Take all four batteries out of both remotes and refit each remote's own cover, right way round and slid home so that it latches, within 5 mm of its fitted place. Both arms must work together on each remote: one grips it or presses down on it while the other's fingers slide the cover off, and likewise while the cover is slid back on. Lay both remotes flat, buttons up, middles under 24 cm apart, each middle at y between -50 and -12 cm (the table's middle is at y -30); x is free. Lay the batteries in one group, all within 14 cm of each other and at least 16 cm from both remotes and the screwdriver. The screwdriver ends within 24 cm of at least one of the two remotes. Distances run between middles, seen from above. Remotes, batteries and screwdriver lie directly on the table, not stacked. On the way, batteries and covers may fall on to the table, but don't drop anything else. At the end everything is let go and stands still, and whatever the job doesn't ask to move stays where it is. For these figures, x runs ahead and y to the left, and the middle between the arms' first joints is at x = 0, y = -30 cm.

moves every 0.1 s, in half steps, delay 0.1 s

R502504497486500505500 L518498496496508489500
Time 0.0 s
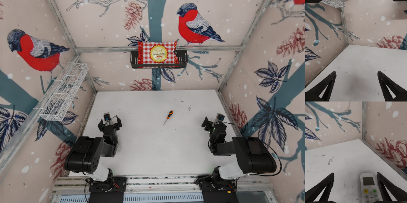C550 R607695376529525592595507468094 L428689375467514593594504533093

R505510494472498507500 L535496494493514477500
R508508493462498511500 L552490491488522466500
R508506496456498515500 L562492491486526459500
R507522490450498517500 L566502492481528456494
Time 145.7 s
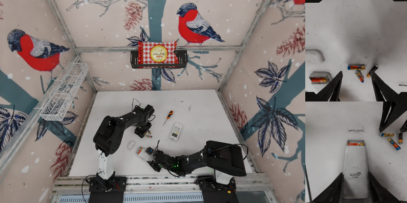C550 R497718319436565541553499585055 L485713357500600499553501585069

L468462410
L468484410
L474494412
L477498418
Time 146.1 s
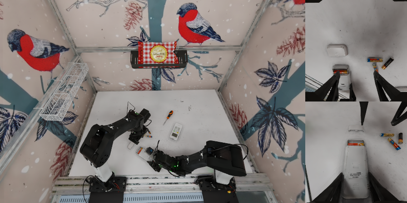C550 R497718319436565541553499585055 L479708343499600498553502584075

L485496436
L500502450505496496500
L510512460505496496500
L513514470505496496500
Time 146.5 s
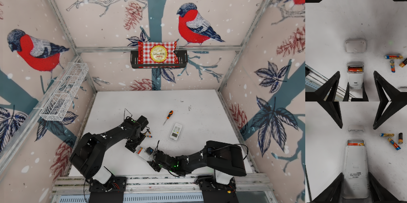C550 R497718319436565541553499585055 L476709332499600497554503584075

L517514480505496496500
L520512490506496495500
L519510494506496495500
L514512495505496496500
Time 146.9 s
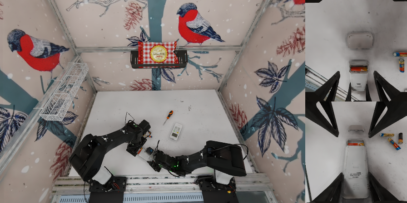C550 R497718319436565541553499585055 L478711329499600498554503584075

L510514497
L508516499
L506520499
L506520502
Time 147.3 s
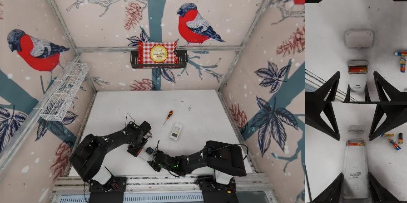C550 R497718319436565541553499585055 L479713329500600499553501585075

L506520502
L506514502500500500494
L504510498500500500494
L502506497
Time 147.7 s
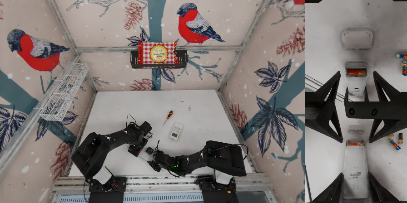C550 R497718319436565541553499585055 L480715329500600499553501585072

L504504498
L504502498
L502502497
L502502497
L500504497
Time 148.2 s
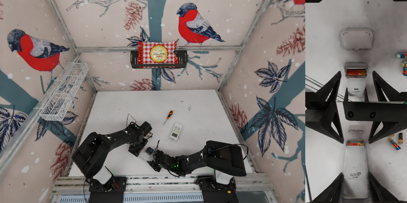C550 R497718319436565541553499585055 L480715330500600499553501585070

L500502497
hold
hold
hold
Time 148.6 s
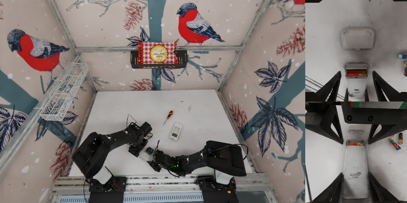C550 R497718319436565541553499585055 L480716329500600499553501585070

L500498500501500498465
L500498500501500498465
L500498500501500498481
L500500500500500500493
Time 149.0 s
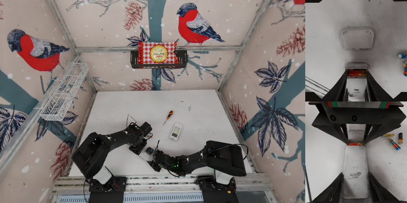C550 R497718319436565541553499585055 L480716329500600499553501585042

L500498500500500500493
L500498500500500500493
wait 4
L500492500
L500486500
L500476500
L500466500
L492452511
L484442521
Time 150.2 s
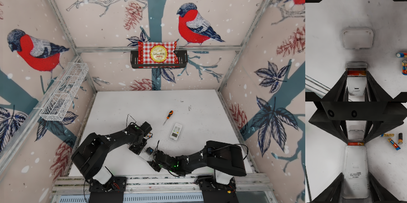C550 R497718319436565541553499585055 L480714329500600500553500585042

L489454547
L492470570
L500484573
L505498576495506504490
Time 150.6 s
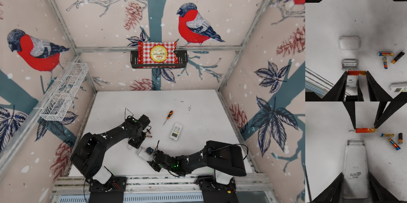C550 R497718319436565541553499585055 L480707337501600501551498586042

L506500578495506504490
L508500582
L508502582
L506506575
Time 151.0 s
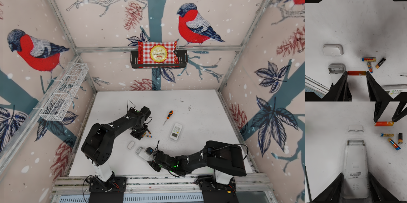C550 R497718319436565541553499585055 L481706350501600501551499586042

L505508564
L499520547
L497528530
L497532523
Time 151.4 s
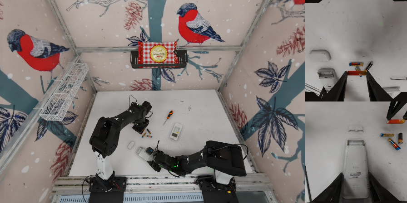C550 R497718319436565541553499585055 L483708360500600500552500586042

L500524523
L502520524
L503518522
L502522521
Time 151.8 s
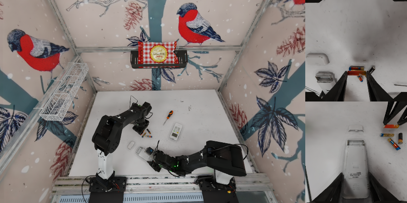C550 R497718319436565541553499585055 L483711360499600498552502585042

L500524517
L498528513
L496530509
L494530508
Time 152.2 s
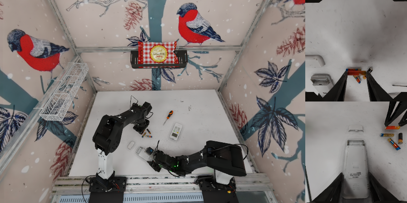C550 R497718319436565541553499585055 L483713362500600500552500585042

L494524508
L494520508
L495516506
L494516505
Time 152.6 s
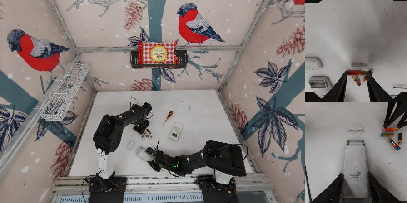C550 R497718319436565541553499585055 L483714362500600500552500585042

L494516505
L495514504
L498508503
hold
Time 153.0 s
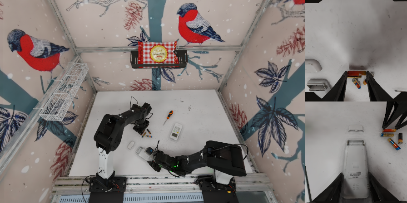C550 R497718319436565541553499585055 L483716362500600499553501585042

hold
hold
L500500500500500500514
L500500500500500500512
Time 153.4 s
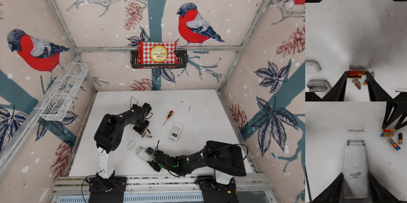C550 R497718319436565541553499585055 L483716362500600499553501585044

L500500500500498500508
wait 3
L500480500
L500462500
L486446479500500500526
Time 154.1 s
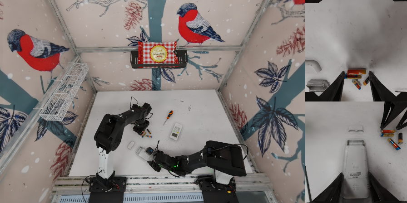C550 R497718319436565541553499585055 L482716362500600499553501585054

L472434461503498500526
L472442461503500500514
L463456449
L456476442
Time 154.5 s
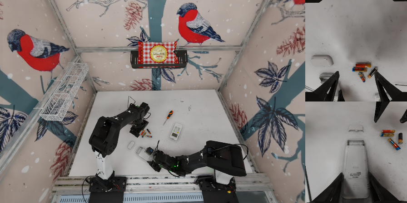C550 R497718319436565541553499585055 L479710358500600499552501585079

L448490430
R500500500499500502514 L451486438504500498500
L461482453508500496500
L469484461508502496500
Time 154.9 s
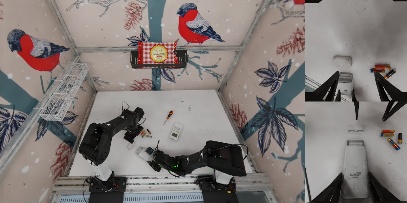C550 R497718319436565542554499584062 L471710347498600496551504586079

R498502496499496502491 L481486476508502496500
R499502494499496502491 L484492481507502498500
R499502494500496500494 L488498483507502498500
L486500482507502498500
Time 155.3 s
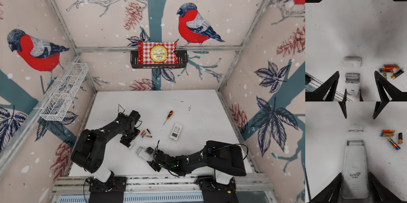C550 R497718319435565541553500585060 L466710341499600497551503586079

L488498486507502498500
L494494495507502498500
L497496500507502498500
L499502502507502498500
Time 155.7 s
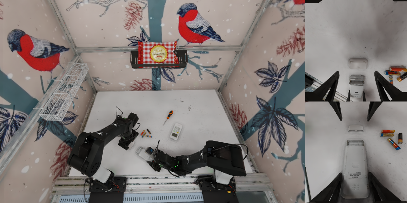C550 R497718319435564541553499585059 L464711338499600497551503586079

L500506500506502499500
L500506503506502499500
L501500506507502498500
L502498504
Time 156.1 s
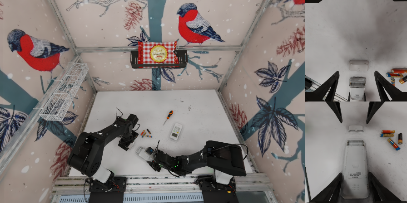C550 R497718319435564541552499585059 L464713338499600498551502586079

L500496503
L500494503
L500494503
L500494500
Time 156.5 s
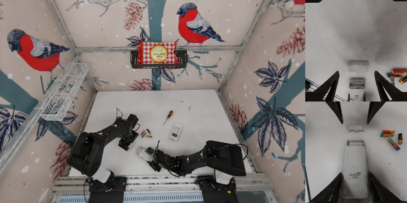C550 R497718319435564541552499585059 L464713338500600499551501586079

L500494500
L500494500
L500496503
hold
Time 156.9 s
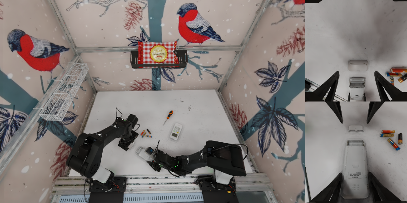C550 R497718319435564541552499585059 L464712338500600500551500586079

hold
L500510500
L500516500
L500520500
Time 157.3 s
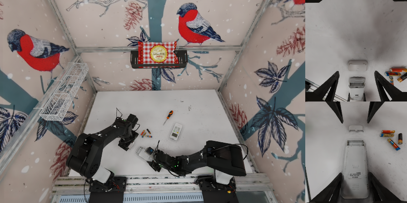C550 R497718319435564541552499585059 L464713338500600500552500586079

R500500500500500500481 L500522500
R500500500500500500481 L500524503
R500500503500502500485 L500522500
R500500503500502500485 L500522500
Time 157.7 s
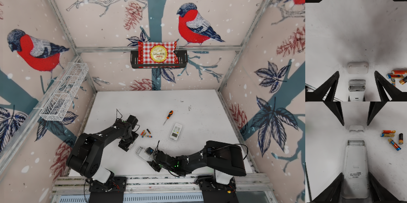C550 R497718319435564540552499585056 L464715338501600501552499586079

R500500503500502500485 L500520500
L500520500
L498518499
L498516499
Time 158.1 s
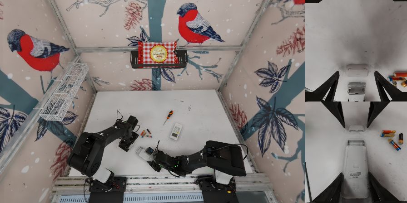C550 R497718319435564540552499585056 L464717339501600502552498586079

L500512497
L500510497
L498510496
L498510496
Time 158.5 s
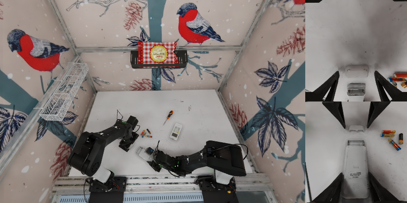C550 R497718319435564540552499585056 L465717339501600502552498586079

L498508496
L500506497
hold
hold
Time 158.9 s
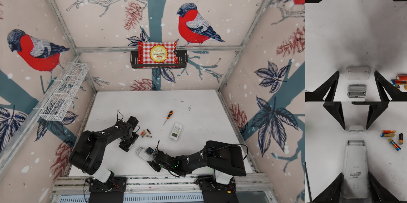C550 R497718319435564540552499585056 L464718338500600500552500586079

hold
hold
L498500499499500502465
L500500500499500502465
L499500502500500500481
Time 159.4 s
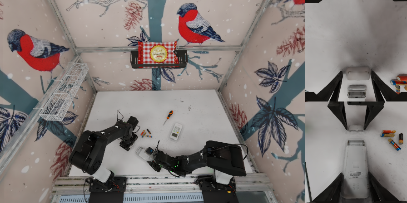C550 R497718319435564540552499585056 L464718338500600500552500586059

L499500502500500500490
L499500502500500500490
L500500500500500500490
L500490500
L500480500
L500466500
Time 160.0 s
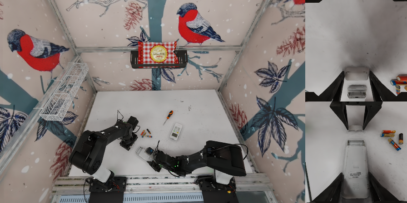C550 R497718319435564540552499585056 L464718338500600500552500586055

L500454503
L512456494504500498490
L520462480508500496490
L530472467509500494490
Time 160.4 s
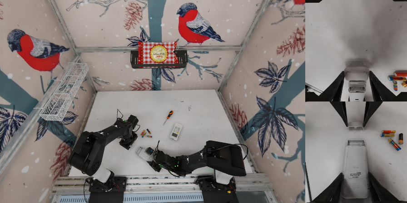C550 R497718319435564540552499585056 L465715338500600499552500585055

L532480461510498493490
L525488467509496494490
L524492478509494494490
L526494489509494494490
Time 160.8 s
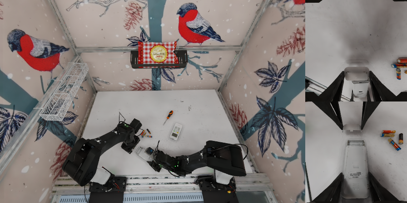C550 R497718319435564540552499585056 L469713332502600503554497584055

L524496495509494494490
L521496498509496494490
L516494502509496494490
L518494503509496494490
